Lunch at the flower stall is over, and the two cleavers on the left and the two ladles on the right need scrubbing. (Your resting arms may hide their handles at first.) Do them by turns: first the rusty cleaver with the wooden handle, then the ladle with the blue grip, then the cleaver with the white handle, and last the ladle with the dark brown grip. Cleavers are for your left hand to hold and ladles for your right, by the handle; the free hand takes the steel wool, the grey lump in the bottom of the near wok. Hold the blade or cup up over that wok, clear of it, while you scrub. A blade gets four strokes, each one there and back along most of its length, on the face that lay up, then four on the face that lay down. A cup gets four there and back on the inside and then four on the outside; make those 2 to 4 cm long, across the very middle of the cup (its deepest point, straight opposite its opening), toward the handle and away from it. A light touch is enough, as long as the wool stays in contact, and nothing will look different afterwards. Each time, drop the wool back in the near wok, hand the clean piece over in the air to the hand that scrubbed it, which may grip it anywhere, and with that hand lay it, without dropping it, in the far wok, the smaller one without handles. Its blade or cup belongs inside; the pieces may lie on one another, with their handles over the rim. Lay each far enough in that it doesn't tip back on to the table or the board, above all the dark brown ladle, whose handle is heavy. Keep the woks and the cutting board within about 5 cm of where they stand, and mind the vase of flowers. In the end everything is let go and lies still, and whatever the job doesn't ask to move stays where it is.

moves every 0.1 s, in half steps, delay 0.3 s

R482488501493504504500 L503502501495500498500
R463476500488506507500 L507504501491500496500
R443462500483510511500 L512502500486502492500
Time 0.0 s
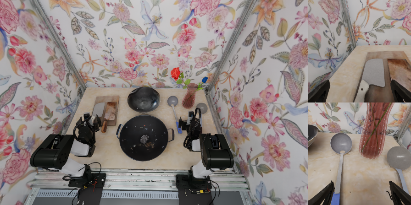C551 R560697378502530595600495500094 L390686370464506593592518534094

R437460498478516514500 L516500500484502491500
R439482485468524516500 L517508498480502488500
R443504475460528515500 L518522495473502488500
R446518464457532513493 L518534488467502486489
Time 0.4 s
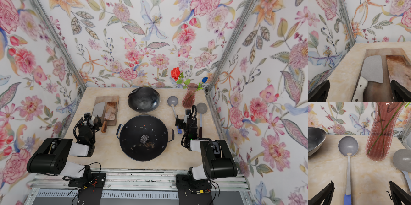C551 R552691378500532595600498501094 L392686370466510593593518532094

R450520459456534511493 L520534487467502486489
R453518453456536508491 L523534483466504484487
R455516452456536508494 L523536480466504484492
R456526449455536506492 L524534478466506484489
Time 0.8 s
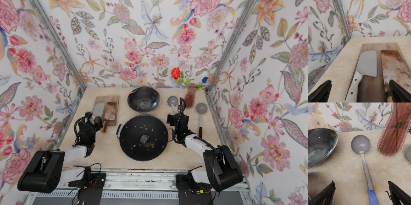C551 R537687377502545589600506495089 L395687369469522592595516528086

R456532445452538504494 L529532477468506483493
R457536439452538504492 L530530476468506483489
R458534436453540505494 L530528476470508482493
R463534433455540505492 L529526475471508484491
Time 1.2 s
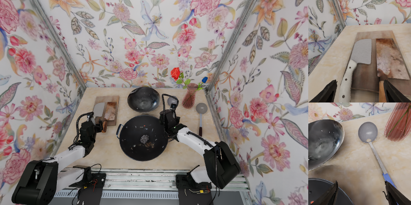C551 R522687371507563577598512481077 L399692365474540588597514522070

R464534431455540505495 L529524475472506483494
R461534430455538505495 L530520476472508483500
R458536427455536506500 L529516477475506484500
R455536427455536506500 L527514478478506485500
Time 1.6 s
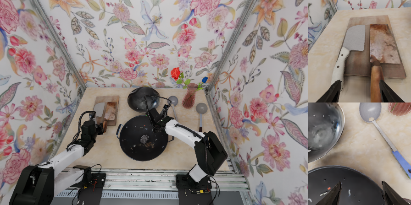C551 R512690366512576563594513467068 L403697362480554582598510517059

R456534424455534506500 L527512478478506485500
R454532425455532506500 L526510481481506486500
R456530424459530504500 L524504485483506486500
R475522438468524500500 L519502489488504491500
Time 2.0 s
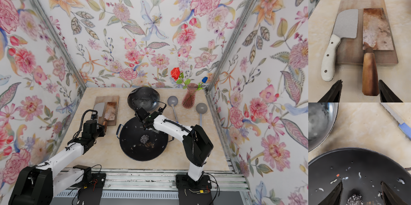C551 R500694359514587547586513451065 L407701358487566574599506512057

R482520442471520498500 L515498494492502493500
R485516449475516496500 L512496498494502494500
R481514453477514496500 L509494500495500496500
R486514458481510495500 L508494502497500495500
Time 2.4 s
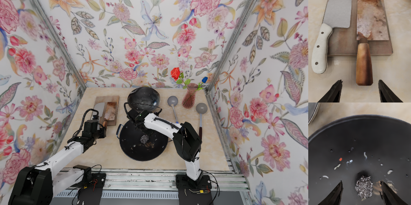C551 R491697352512594531579510440065 L409703355492573568600502509057

R494514460482508492500 L507490505
R499512464484508491500 L506490506
R499510469485506490500 L504488507
R501508470488504491500 L504486507
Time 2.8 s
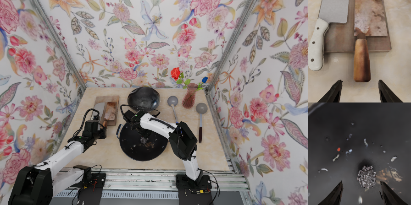C551 R485699348510597524575509435065 L410704354494575566600501509057

R501508470488504491500 L504486507
R501508470490504490500 L502488508
R502508471489504488500 L502494504
R507508476489502488500 L501498502
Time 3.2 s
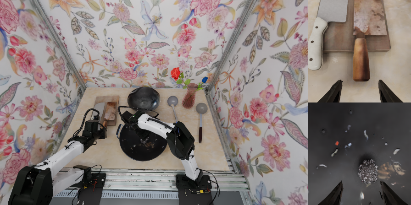C551 R483700346509598520573507432065 L411704354494575566600500509057

R513506479491502487500
R519504480491502489500
R520504482493500488500
R518504483493500488500
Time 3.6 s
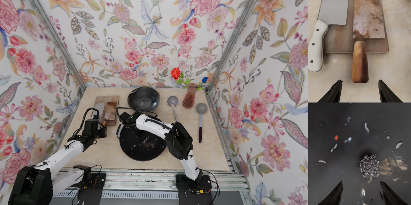C551 R480701345508598518572507431065 L411703355495575566600499509057

R520504482493500488500
R518504483493500488500
R514502488494500489500
R509500495496500493500
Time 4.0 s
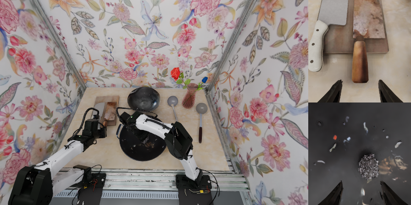C551 R481701344510598517572505431065 L411703355495575566600499509057

R506498499
hold
hold
hold
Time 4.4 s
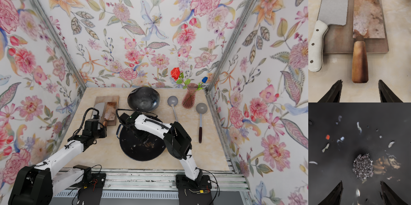C551 R482702342513598515572501431065 L411703355495575566600499509057

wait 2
R504524503503496501500 L499518514
R508548502503490501500 L498538529
R512566505503492501500 L497548540
R507566512504492503500 L497542545
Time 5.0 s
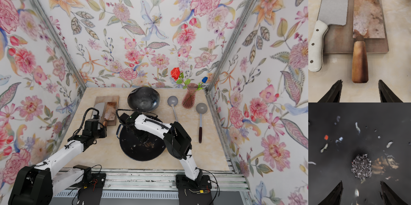C551 R483702342514598514572500431065 L411703355495575566600499509057

R496548523506494506500 L494526540510500501500
R494542522506496506500 L494518535510500501500
R499532519505496504500 L494510526510502501500
R502524512 L492508518507502501500
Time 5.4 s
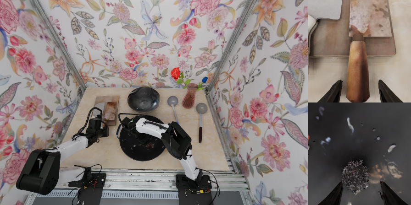C551 R485711341515598513574497433065 L411711360495578563600500509057

R502516508 L492502511507500501500
R502512508 L494500506
R504510507 L495502503
R505510504 L495504498
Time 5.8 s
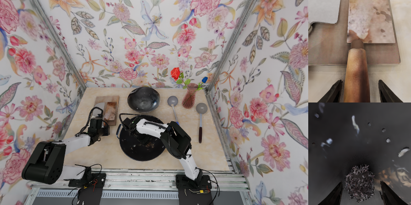C551 R484714342513598515575501433065 L411713364495576565600499509057

R505506504 L495506498
R504504503 L494506497
R503502501499500498460 L494508494499500503460
R502500499500502500460 L496508493498500501460
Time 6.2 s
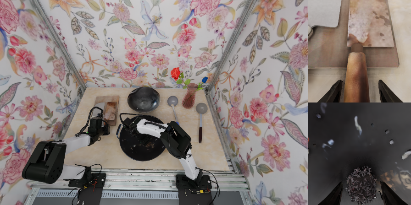C551 R484715343512598516575501434065 L411713364495575566600499509057

R502500499500502500460 L497506495498502501463
R500500500500502500470 L500504496498502501468
R500500500500502500470 L500504496498500501468
R502500499500500500470 L500504496497500499468
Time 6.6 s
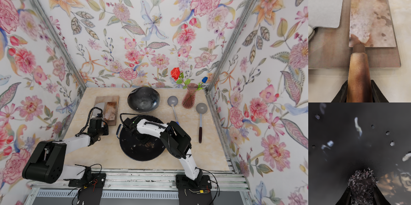C551 R484715343513598516575501434031 L411713364495574567600499509033

R502488499 L500478509506498499490
R502478499 L501454522512498498490
R502454499 L503416535521498497490
R502432499 L504378548529498495490
R503412510502490504490 L512358539535508485490
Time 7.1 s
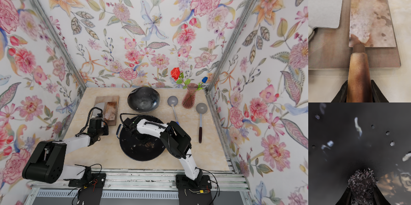C551 R484715343513598516575501434031 L411713364495574567600500508033

R506402519505478504490 L524344530541518475490
R516398530506462506490 L533350507538530465490
R520394539508450507490 L544364489530540463490
R522394547509442509490 L552378474524546461490
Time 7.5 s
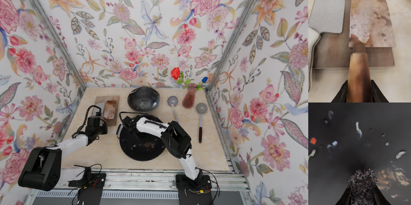C551 R485709344514598515577499436031 L411704364499572570600495507033

R520396553509438509490 L559382465522550461490
R519400556510436510490 L565382460522554461490
R517404555510434510490 L567380456522556461490
R513406552509434511490 L571384451521560463490
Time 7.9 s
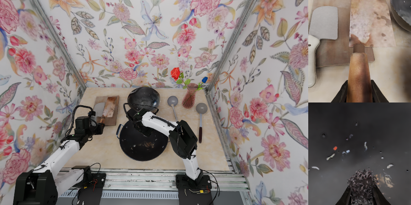C551 R489699351509598519587501451031 L412695358518568572598479496033

R507406553509432513490 L576390442519562464490
R504406553508432514490 L579396436516564466490
R503410551508430514490 L580402430514566467490
R498416547509430513490 L581406428512566468490
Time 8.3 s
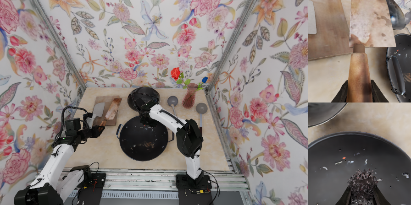C551 R495689363501597523598503480031 L419686348546562563588459476033

R493430541509430511490 L582414425507564467490
R483448532505430509490 L582428421499560469490
R477458529505430509490 L583438418493558470490
R466470517507430508490 L584456420485552472490
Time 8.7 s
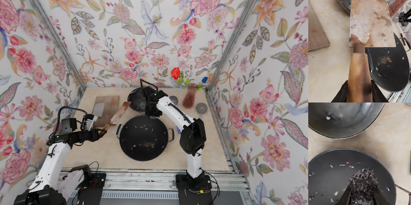C551 R499678371492596526600507504031 L426681339565559549576449460033

R457474505507430508490 L582470425477546474490
R459476500507448508490 L562466450485530476490
R453484489508452510490 L555474467485518476490
R450490480510456510490 L552478478484508475490
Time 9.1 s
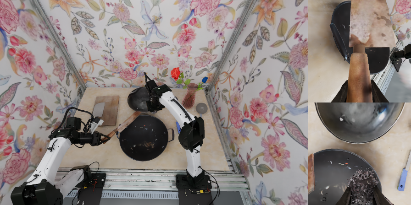C551 R499674377485596524594506533031 L436680328578559524562438452033

R444494474510458510490 L554486482481504474490
R449484478511466512490 L545482487486502475490
R453468480514472517490 L538474499493498474490
R459462484515476519490 L536468507499498473490
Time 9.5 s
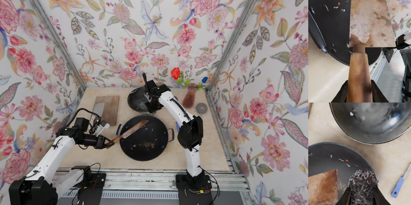C551 R496678375483597519585504553031 L443684321580559507556429456033

R462464480514480517490 L536466507503500473490
R460460481514480517490 L535464506505500472490
R461462483514482517490 L535460506505502472490
R464462484512484518490 L533460507507502471490
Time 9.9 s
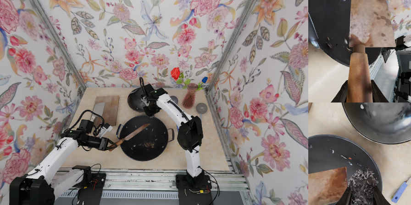C551 R493681373482597518580503560031 L445688320581559505556426464033

R464462484512484518490 L535460506508504473490
R464460485512484518490 L531458503508504473490
R466458489512486518490 L529454502509506475490
R468456492510488518490 L525450504512506475490
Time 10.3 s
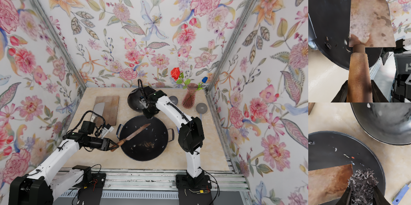C551 R492682370481596519576503565031 L447690321582557506556423469033

R469456494510490518490 L524450503512508477490
R471456493510492518490 L523450501512510477490
R471456493510492518490 L522452499513510479490
R471456493510492518490 L521454500512510480490
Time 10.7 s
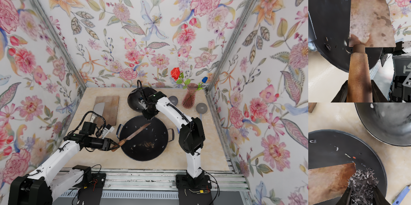C551 R491683369480596519575502566031 L447691321583556507555422471033

R477460495508494514490 L516462500509508484490
R485474497503496510490 L512470500507506487490
R491490500 L506478503505504493490
R495498503 L505484504504502495490
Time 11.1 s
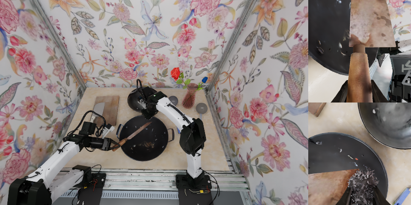C551 R489679369476595521573503568031 L449688321586551507550420468033

R497498504 L502492504
R498498505
R500500504
R501502502
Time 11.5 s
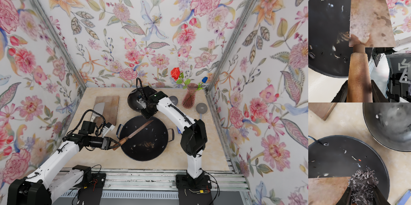C551 R488677368472594522572505569031 L450684321588547506546418465033

R503508501
R504510500
R502510499
R502510499
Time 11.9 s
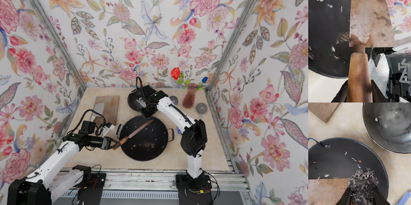C551 R487676369471593522572505569031 L451684321588546506545418465033

R503510501
R503508501
R503506501
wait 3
R502510492503502501490
